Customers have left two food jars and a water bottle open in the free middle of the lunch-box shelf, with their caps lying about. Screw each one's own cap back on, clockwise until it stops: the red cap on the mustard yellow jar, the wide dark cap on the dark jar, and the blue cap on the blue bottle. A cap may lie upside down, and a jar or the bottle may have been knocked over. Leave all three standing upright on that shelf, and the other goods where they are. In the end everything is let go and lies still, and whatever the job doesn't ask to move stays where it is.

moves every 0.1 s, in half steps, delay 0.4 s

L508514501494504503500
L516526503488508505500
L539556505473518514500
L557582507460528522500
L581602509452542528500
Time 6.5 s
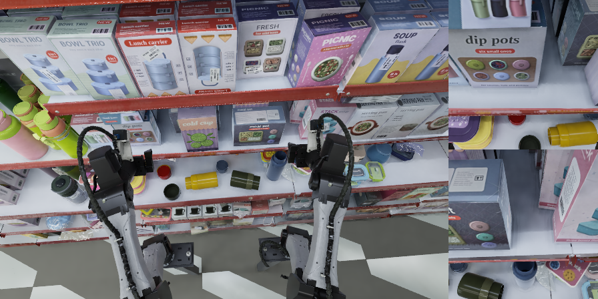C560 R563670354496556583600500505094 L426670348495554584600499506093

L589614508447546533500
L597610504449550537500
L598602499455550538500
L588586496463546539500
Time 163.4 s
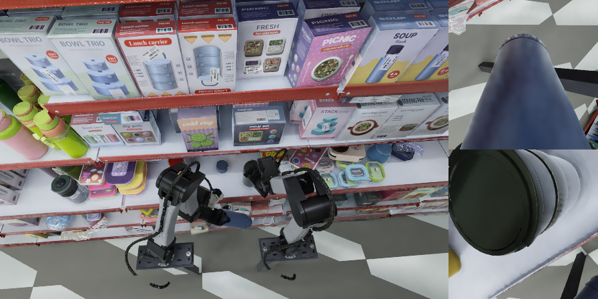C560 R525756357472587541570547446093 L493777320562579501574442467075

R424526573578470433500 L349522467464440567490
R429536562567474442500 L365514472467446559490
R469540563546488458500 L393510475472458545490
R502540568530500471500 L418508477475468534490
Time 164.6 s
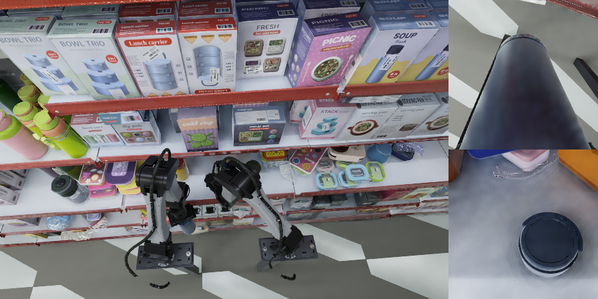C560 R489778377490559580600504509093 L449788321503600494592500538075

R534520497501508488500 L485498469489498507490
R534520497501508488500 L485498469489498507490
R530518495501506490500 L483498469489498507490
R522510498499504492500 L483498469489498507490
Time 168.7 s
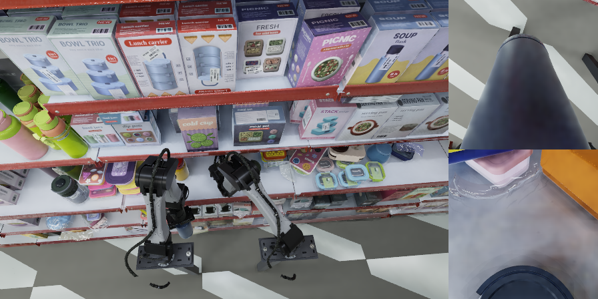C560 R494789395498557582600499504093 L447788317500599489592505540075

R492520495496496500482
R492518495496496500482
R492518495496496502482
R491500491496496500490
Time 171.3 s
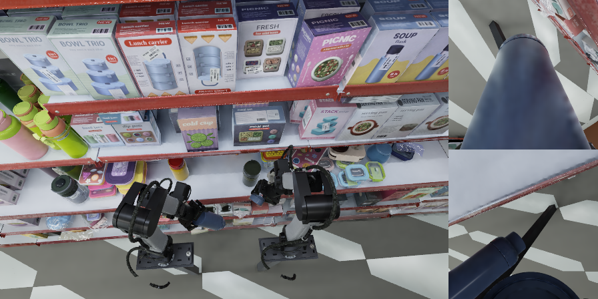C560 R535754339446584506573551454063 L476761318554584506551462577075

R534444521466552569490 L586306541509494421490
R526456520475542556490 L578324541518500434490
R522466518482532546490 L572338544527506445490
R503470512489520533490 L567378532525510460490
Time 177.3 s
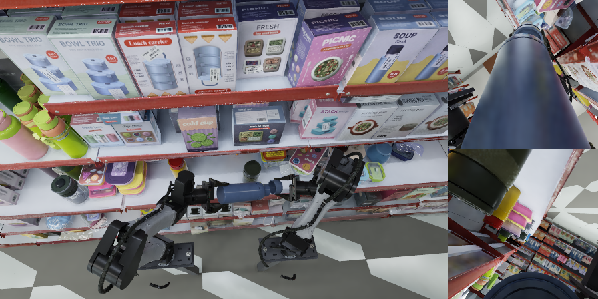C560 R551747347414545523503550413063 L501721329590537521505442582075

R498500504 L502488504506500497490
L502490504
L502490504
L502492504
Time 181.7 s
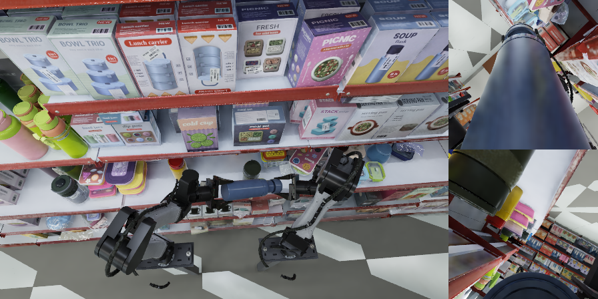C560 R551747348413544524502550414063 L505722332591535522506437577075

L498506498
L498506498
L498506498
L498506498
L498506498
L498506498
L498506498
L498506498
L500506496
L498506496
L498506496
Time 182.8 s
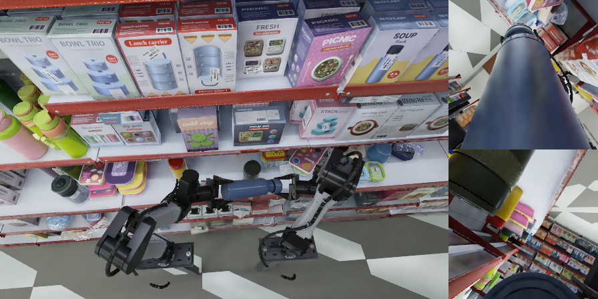C560 R551747348413544524502550414063 L505722333591535522506436577075

L500506496
L500506496
L500506496
L498504496
L498504496
L500504496
L499504494
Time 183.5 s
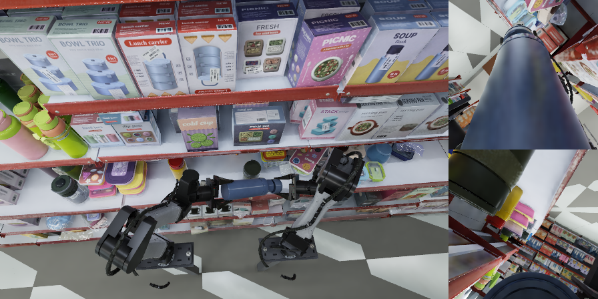C560 R551747348413544524502550414063 L505722333591535523506436576075

L500504496
L500504496
L500504496
L500504496
L498504496
L500504496
L500504496
L500504496
L500504496
L499504494
L498504496
L498504496
L498502498
L498502498
L498502498
L498502498
L498502498
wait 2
L508504503506502501490
L519506508514502501490
L534510517516500501490
L544506524516498499490
L552508524512498497490
R498498498 L554510525506498497490
R496498498 L550512520500498500490
R489492491495500507490 L547512514498500500490
R478492482491498509490 L537510505535516511490
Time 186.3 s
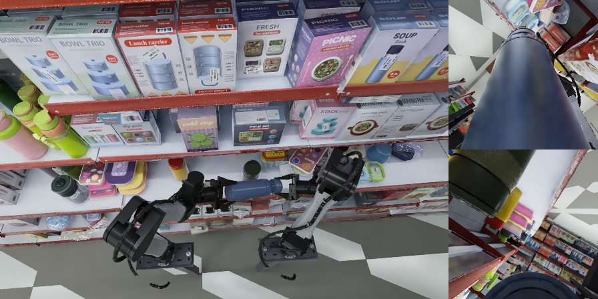C560 R551748348414545524502551414063 L510726333591535523508431572075

R472490476489496511490 L528510502572532522490
R465488471487496513490 L522510498603544531490
R463488469485494515490 L520508498620550536490
R463488469485494515490 L518508498630554537490
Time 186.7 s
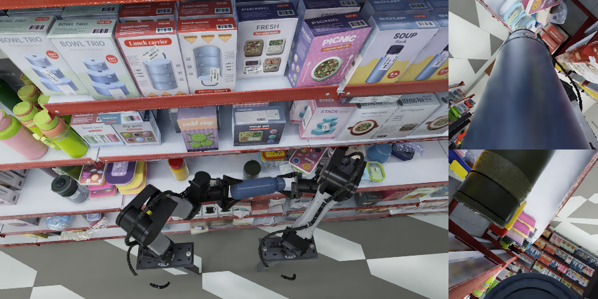C560 R556749351417547529503555417063 L515728336591534524508428569075

R463486469483496516490 L518508500636556538490
R463486469483496516490 L518506502638556538490
R463484469485496517490 L516504505640558538490
R461482471485496517490 L517502507642558538490
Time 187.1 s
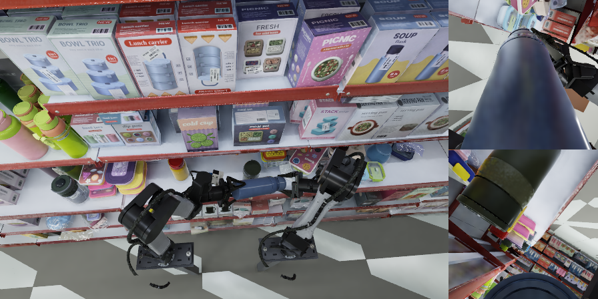C560 R556749352417548529503556417063 L515729336591535523528409530075

R461482471483498518490 L517500509642560536490
R461482471483498518490 L517496511642560536490
R461482471483498518490 L519494510642560536490
R472486478487498513490 L515492511642560536490
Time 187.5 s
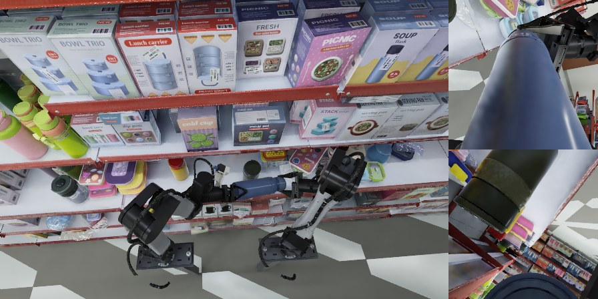C560 R556750351417549528505556417063 L515730335590538523544423454075

R483486485491502511490 L515488511642560534490
R483486485491502513490 L517486511643560534490
R481486486491502513490 L517484511643560534490
R481486486491500513490 L517482509643562534490
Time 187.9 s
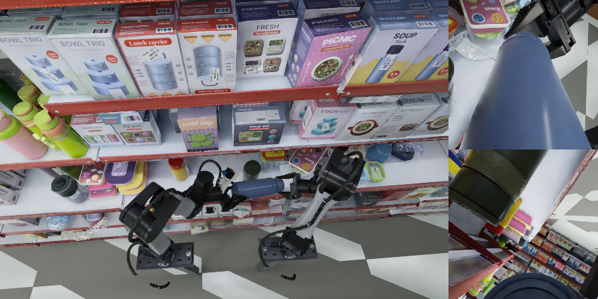C560 R553749350416547525504553415063 L515731336589540523537469412075

R480486484491500513490 L517482507642562534490
R480486484491500513490 L518482504642562534490
R480486484493500511490 L518480502643564534490
R480488482491498511490 L518482498646564535490
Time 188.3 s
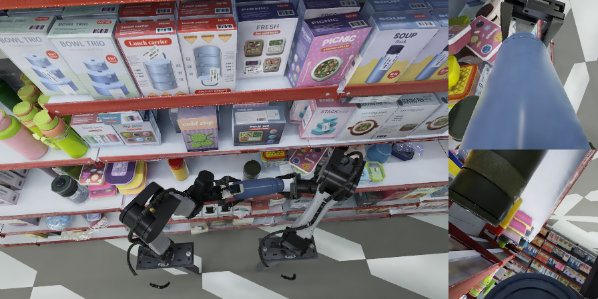C560 R554749350416547526504553415063 L515731337588541526506544410075

R478490480491496509490 L518484496646566537490
R480492476489496507490 L517488492611552528490
R479498466478494506490 L500500500500500500490
R478506456466494503490 L500500500500500500490
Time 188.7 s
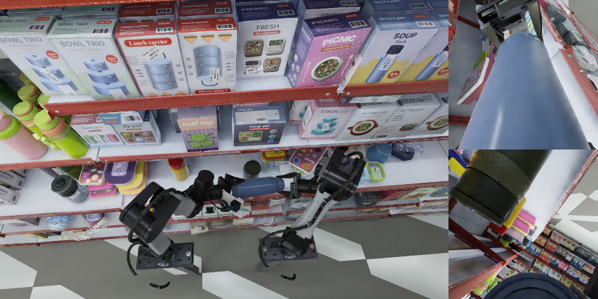C560 R554748351415545528501555416063 L515730339588539528477586454075

R478508456466492503490
R481504462472494502490 L502498504
R481502464474494502490 L502498502
R481502464474494504490 L500500502502500500490
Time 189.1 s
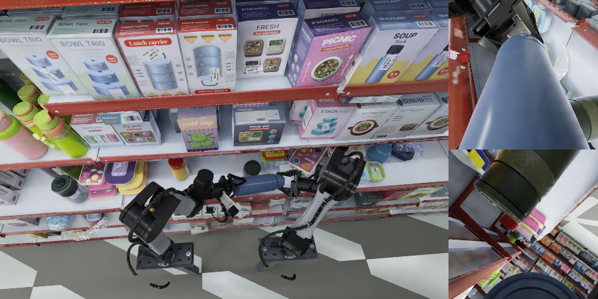C560 R554747352415542531500560420063 L515729339588537530470592474074

R481502464474494504490 L500500500
R481502466476494504490
R481502466476494504490
R481502468476496504490
R481502468476496504490
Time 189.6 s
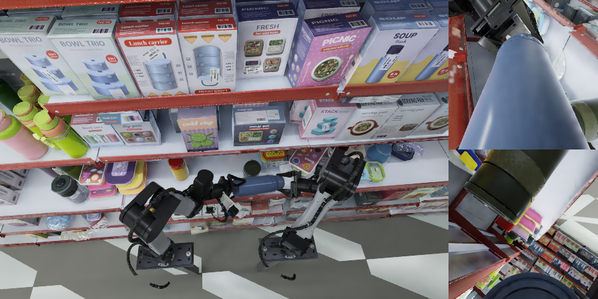C560 R554747352415542531500559419063 L515729339588537529470592473074

R481502468476494504490
R481502468478494504490
R481502468478494504490
R481502468476496504490
R481502468476496504490
R481502468476496504490
R481502468476496504490
R481502468476494504490
R481502468476496504490
R481502468476496504490
R481502466476496504490
R481502466476494504490
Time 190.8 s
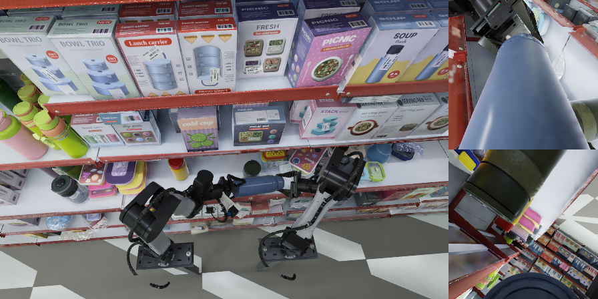C560 R554747352415542530500559419063 L515729339588537529470592473074

R481502466476494504490
R481502466476494504490
R481502464474494504490
R481504464474494504490
R481504464474494504490
R481504464474494502490
R481504464474494502490
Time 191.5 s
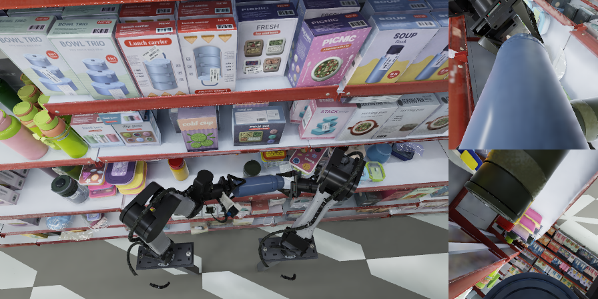C560 R554747352415542531500560420063 L515729339588537530470592474074

R481504464474494502490
R481504464474494502490
R481504464474494502490
R490502483486498501531
R500500500500500500531
R503498506506500499522 L500498500494500499490
R518496526520506496500 L500496500488498495490
R524488524521510492500 L500496500485496493490
R526480520521514486500 L500496500485496493490
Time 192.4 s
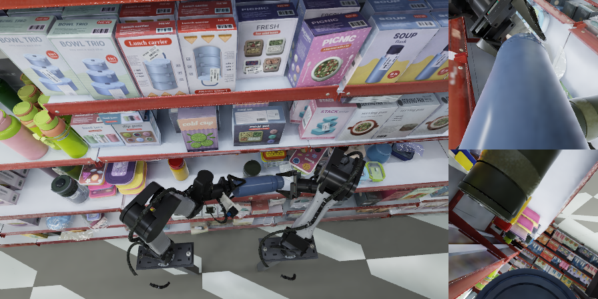C560 R552747350414543527501555416081 L515729339588537530468592478074

R526474520520520478500 L500496500485496493490
R524472524522524472500 L500494502485496493490
R520474526521524470500 L498496502485494493490
R514478527520524472500 L498496504486494495490
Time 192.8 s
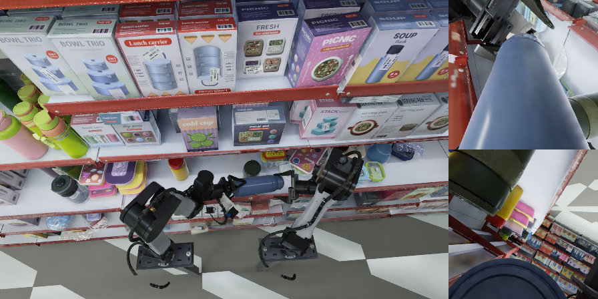C560 R550747347413544524501550413092 L515730339588538530467592481074

R508480527520522474500 L499496506486494495490
R504480528520520474500 L497496506486492495490
R505480538526518476500 L499492506485492493490
R506478548532518475500 L499490508487492493490
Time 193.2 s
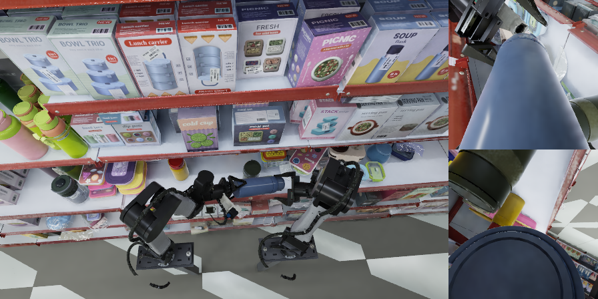C560 R550743345421553531499550414093 L515730339588537529467592481074

R501490552530512481500 L499490508487492493490
R497500553527506488500 L499488508487494491490
R500502550524502494500 L501486508487494491490
R504502546522502496500 L503486506489494491490
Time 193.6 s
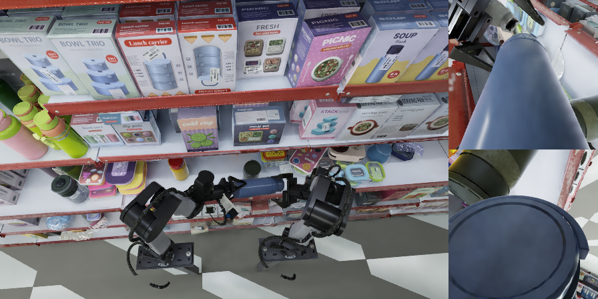C560 R546742343431562537499551414093 L515730338588539529466592480074

R512494541522502496500 L503484506489496491490
R513488539524500496500 L503484508489494491490
R515486539524500496461 L503482508489494489490
R515486537524500496461 L503482506489496489490
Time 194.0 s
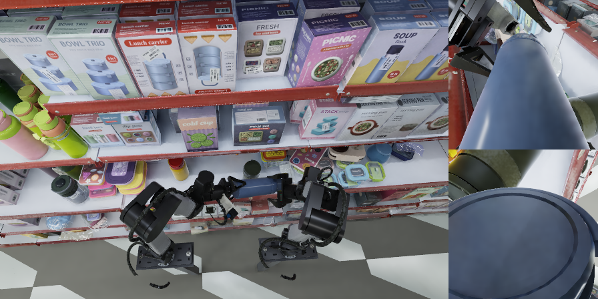C560 R543744344433564538500551414093 L515731338587540529465591479074

R513486533522500496480 L501478512491494489490
R513486531522500496481 L503478512493494489490
R513486533522500496481 L503478510493494489490
R513486533522500496481 L503478510493494489490
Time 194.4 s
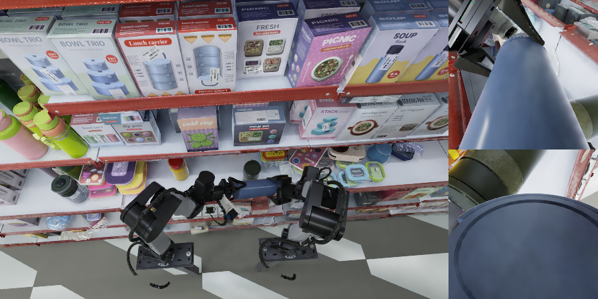C560 R543744345434564539499552414074 L515732337587541528464591478074

R513486533522500496490 L503478512493494489490
R513486533522500496490 L503478512493494489490
R513486533522500496490 L503478512493494489490
R513486533522500496490 L503478510493494489490
R513486531520500496490 L503478510493494489490
R513486529520500496490 L503478510493494489490
R510486527520500496490 L503478510491494489490
R510488527518498496490 L503478510491494489490
R510488527518498496490 L503478510491494489490
R510488527518498496490 L503478510491494489490
R510486527518498496490 L503478510491494489490
